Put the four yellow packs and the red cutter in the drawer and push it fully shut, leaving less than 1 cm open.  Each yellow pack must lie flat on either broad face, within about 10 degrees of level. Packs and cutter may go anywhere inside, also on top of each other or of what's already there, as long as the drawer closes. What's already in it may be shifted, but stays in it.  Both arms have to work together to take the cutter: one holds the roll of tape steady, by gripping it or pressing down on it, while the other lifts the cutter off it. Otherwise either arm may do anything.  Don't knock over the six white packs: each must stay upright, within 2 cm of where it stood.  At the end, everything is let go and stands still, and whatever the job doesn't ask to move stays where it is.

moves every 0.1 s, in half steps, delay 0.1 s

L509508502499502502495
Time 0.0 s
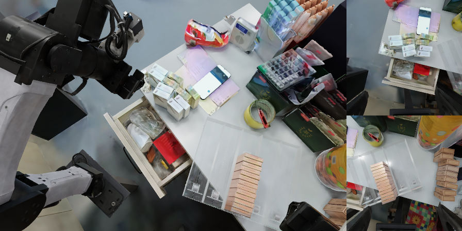C573 R566618233529588538578501438092 L472620313530589535577498436092

L519518501498504503495
L545542506494508508494
L569560511492512511494
L591584515488514516494
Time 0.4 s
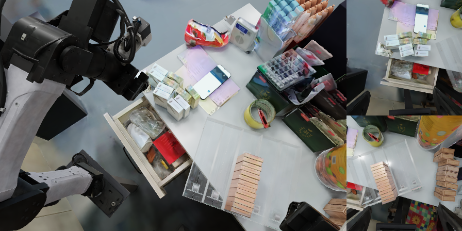C573 R566618233529588538578501438092 L477625313530590531574498433085

L600596516486514519494
L611592522490514517494
L617582527492514514494
L610580526492512514495
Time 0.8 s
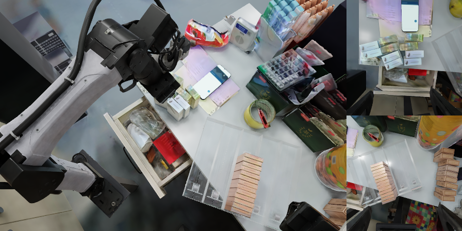C573 R566618233529588538578501438092 L494641315523595518565499424076

L606572531492512514500
L590560536495506514500
L575552540495504514500
L554538535496500512500
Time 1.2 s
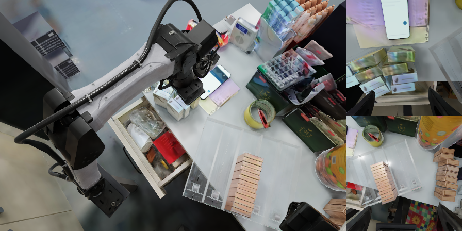C573 R566618233529588538578501438092 L510658318513599508559498420072

L543528532497498510500
L532514524501498506500
L527504520503498502500
L513504509500498503500
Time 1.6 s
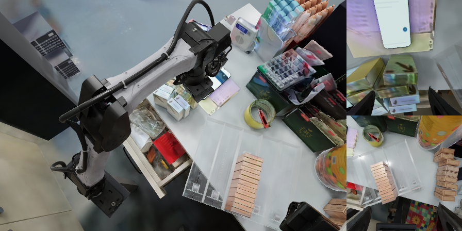C573 R566618233529588538578501438092 L515665322506600503559499420072

L506508502499500504500
L504504501
L506500502
L508498503
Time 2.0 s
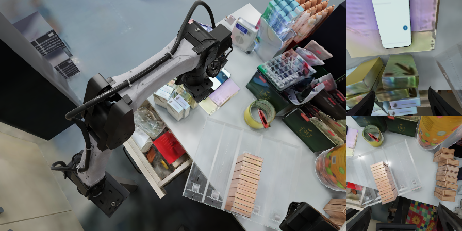C573 R566618233529588538578501438092 L515667322504600501560498420072

L508496503
L508496503
L508496503
L508496503
L508496503
L508496503
L508496503
L509496504
L508496506
L505496506
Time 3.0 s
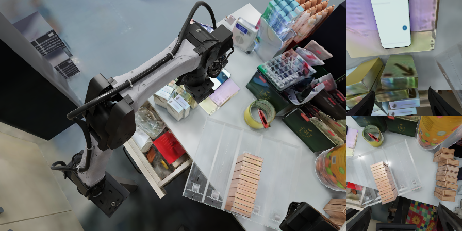C573 R566618233529588538578501438092 L515667322503600501559499419072

L504496505
L504496505
L511490513504498498500
L517486520505500496500
L516504519501500498500
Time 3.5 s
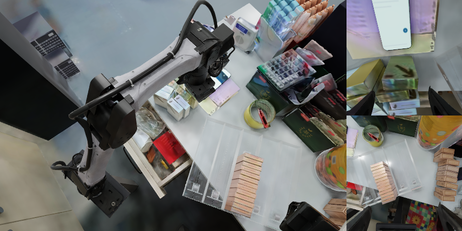C573 R566618233529588538578501438092 L516666323503600502559500420072

L511524516499502502500
L498528503
L488520496
L488512493
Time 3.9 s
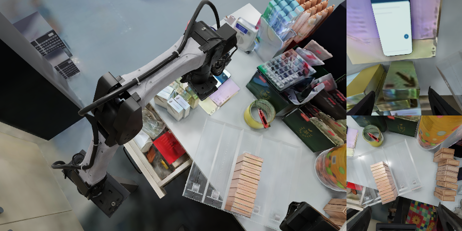C573 R566618233529588538578501438092 L518669324503600502559500420072

L486510492
L491516496499502502500
L490528497496502505500
L490522497
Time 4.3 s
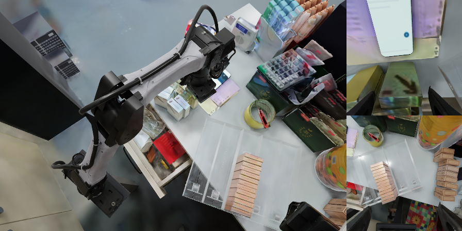C573 R566618233529588538578501438092 L517672324501600500559500420072

L491520496
L491520496
L491520496
L491520496
L491518496
L491518496
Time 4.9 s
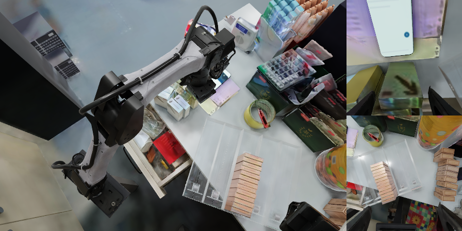C573 R566618233529588538578501438092 L517673324501600500559500420072

L491518496
L491518496
L492518497
L492518497
L492512497
L494512498
L494510498
L494510498
L494510498
L494510498
L494510498
L494510498
L494510498
L494510498
L494510498
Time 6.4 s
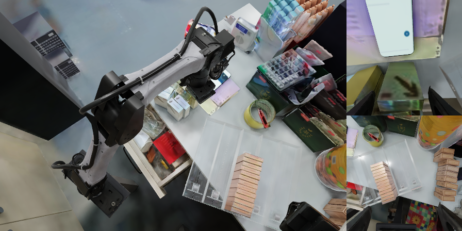C573 R566618233529588538578501438092 L517674323500600500559500420072

L496508499
L497504500
hold
hold
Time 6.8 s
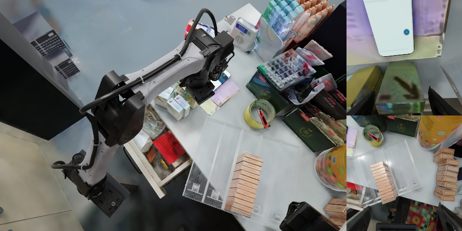C573 R566618233529588538578501438092 L516675323499600499559500419072

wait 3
L499502502500500500495
L499502502500500500495
L500500500500500500494
L500500500500500500494
L500500500500500500494
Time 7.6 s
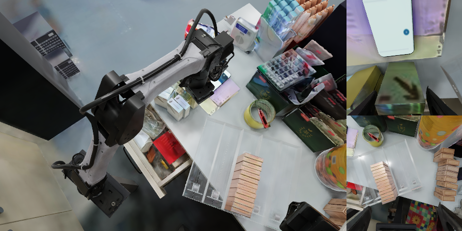C573 R566618233529588538578502438092 L516675323499600499558500419065

L500500500500498500494
L500500500500500500494
L500500500500498500494
L500500500500498500494
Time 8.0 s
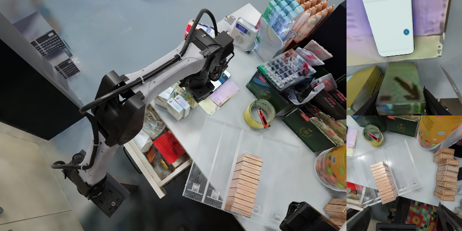C573 R566618233529588538578502438092 L516675323499600499558500419057

L500500500500498500494
L500500500500498500495
L500500500500498500495
L500500500500500500507
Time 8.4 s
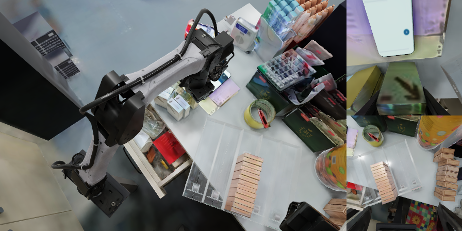C573 R566618233529588538578502438092 L516675323499600499558500419055

hold
L505484506502500497500
L513466512505500494500
L517444515505500494500
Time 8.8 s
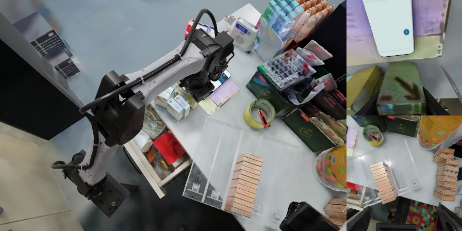C573 R566618233529588538578502438092 L516675323499600499558500419055

L521424515506500492500
L518370513514500481500
L514326508521500471500
L494322488525500466500
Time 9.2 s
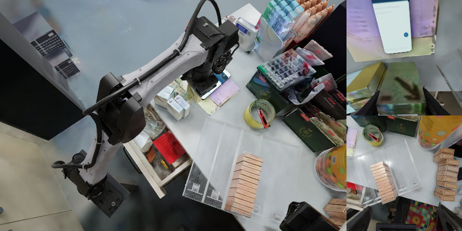C573 R566618233529588538578502438092 L518664325502600501558500419055

L475330469528500461500
L435380427524500463500
L409428398522500464500
L390470377518502469500
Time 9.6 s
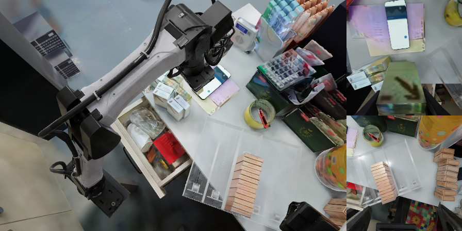C573 R566618233529588538578502438092 L512645320517597515559502419055

L389488374515502469500
L399508381515502469500
L408524385517502467500
L432560407517502467500
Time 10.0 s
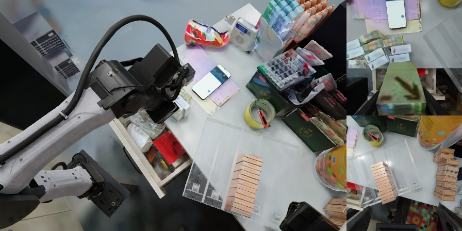C573 R566618233529588538578502438092 L493646301531591526559503419055

L449590430514502468500
L470612456510502473500
L482618467507502478500
L489600477507502480500
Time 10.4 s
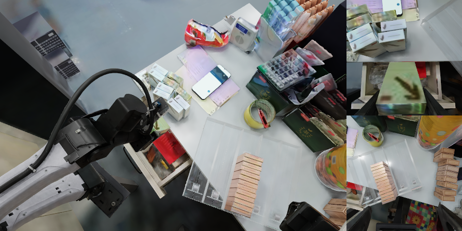C573 R566618233529588538578502438092 L484664292545582536559503419055

L491582478505502484500
L496550485503502485500
L501528488502502487500
L503514492498502493500
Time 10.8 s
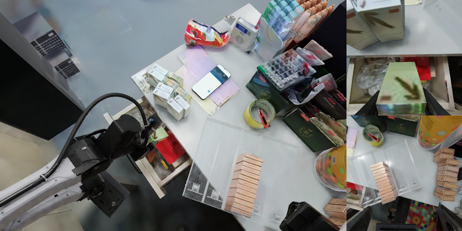C573 R566618233529588538578502438092 L482679289549578539559503419055

L503512492494502498500
L505504494494502498500
L505498496496502495500
L507494498498502493500
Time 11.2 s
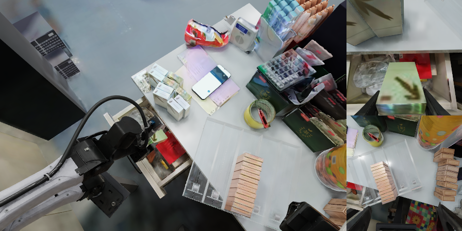C573 R566618233529588538578502438092 L481682288548579537558503419055

L507492498498502493500
L507492498498502493500
L507490498500502493500
L507490498500502493500
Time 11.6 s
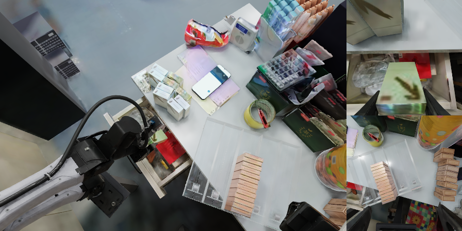C573 R566618233529588538578502438092 L481682288548580537558502419055

L507490498500502493500
L508488499500502493500
L508488499500502493500
L508488499500502493500
L508488499500502493500
L508488499500502493500
L508490499500502493500
L506490499
L503494500
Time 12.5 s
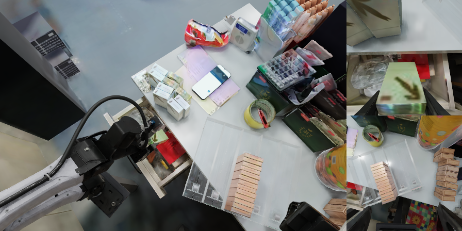C573 R566618233529588538578502438092 L482682288550579536558501418055

L500496500
hold
hold
hold
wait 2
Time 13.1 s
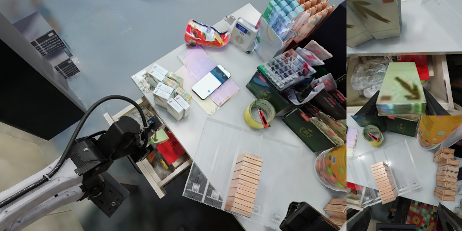C573 R566618233529588538578502438092 L482681288551578536558500418055

hold
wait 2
L502512501499500502509
L502524504
L506556509
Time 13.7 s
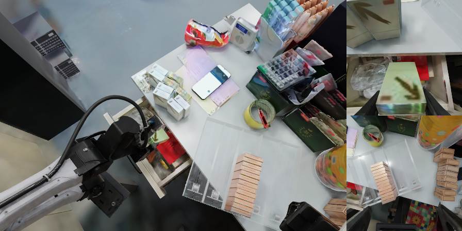C573 R566618233529588538578502438092 L482681288552577537558500418055

L507582510500498503500
L505604506495500506500
L500612503494500508500
L494600498494500511500
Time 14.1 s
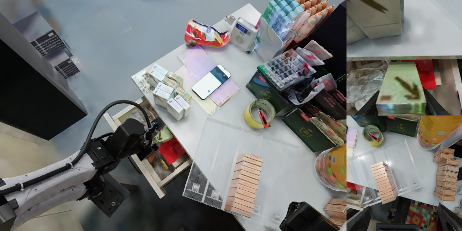C573 R566618233529588538578502438092 L486693292554575539558500419056

L486592492489500514500
L496570499492500514500
L509550512496500509500
L502546507493500512500
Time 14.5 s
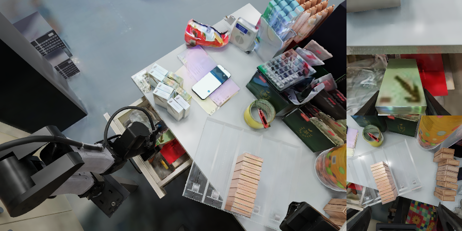C573 R566618233529588538578502438092 L486706292552578536558500419056

L502538507494500511500
L507522510500500507500
L509514514501500506500
L499512504500500507500
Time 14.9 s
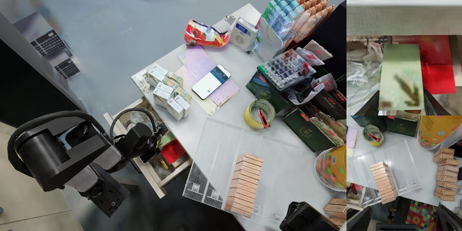C573 R566618233529588538578502438092 L484712291547582532558499419056

L488514493498500509500
L489512494500500507500
L489512494500500507500
L489512494500500507500
L491512496500500507500
L491512496500500507500
L491512496500500507500
L491512496500500507500
L491510496500500507500
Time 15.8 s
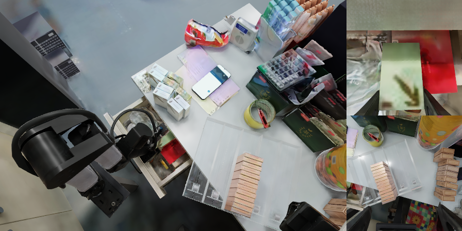C573 R566618233529588538578502438092 L484713290546583532558499419056

L491508498501498506500
L493506500
L493506500
L493506500
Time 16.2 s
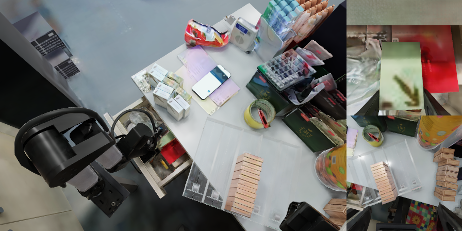C573 R566618233529588538578502438092 L484714290546583532558499419056

L494504498
L496504499
L496504499
L496502499
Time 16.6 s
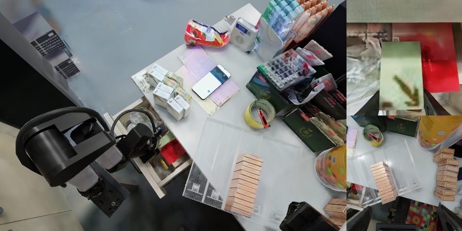C573 R566618233529588538578502438092 L483714290545583532559499419056

L496502499
hold
hold
L497502500
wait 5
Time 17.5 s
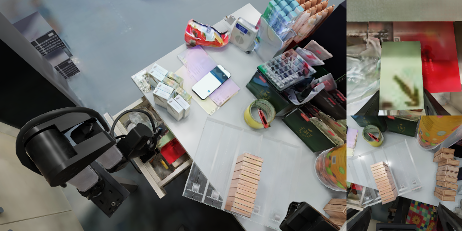C573 R566618233529588538578502438092 L483714290544583532559500419056

hold
hold
hold
L498502499499500502514
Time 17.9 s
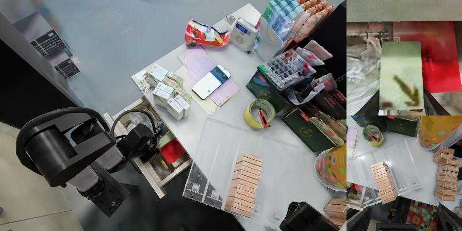C573 R566618233529588538578502438092 L483714290544584533559501419056

L498502499499500502509
hold
L504498501
L504498501
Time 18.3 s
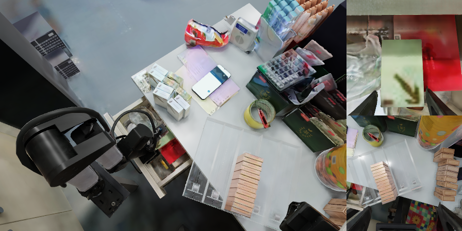C573 R566618233529588538578502438092 L482714290543584532559501419065

L504498501
L504498501
L521470518506502492500
L538444533512500484500
L543412536514500481500
L540394534514500481500
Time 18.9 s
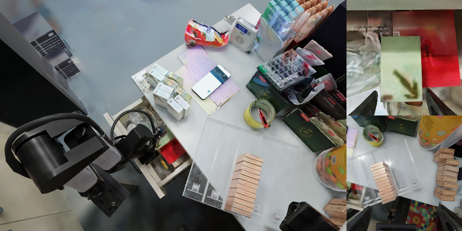C573 R566618233529588538578502438092 L482713289542585531559501419065

L528374526513500482500
L528356526512500484500
L533334529511500486500
L536318532508500489500
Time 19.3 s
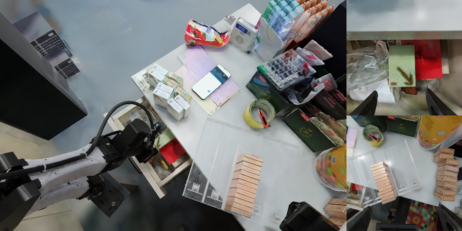C573 R566618233529588538578502438092 L481698289541586531559501419065

L538322536504498498500
L540332537498496506500
L552346558502486514500
L561358579507474520500
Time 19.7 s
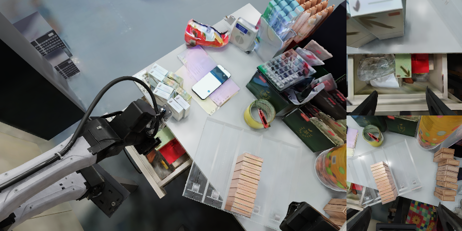C573 R566618233529588538578502438092 L484673291534590526559501419065

L568382607519458529500
L571402627525446533500
L571434629527442537500
L572454628527444537500
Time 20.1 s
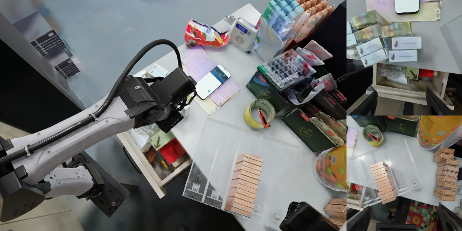C573 R566618233529588538578502438092 L495658305508595531568518429065

L569484598519458529500
L565508573511472518500
L551516545506484509500
L546516532502490504500
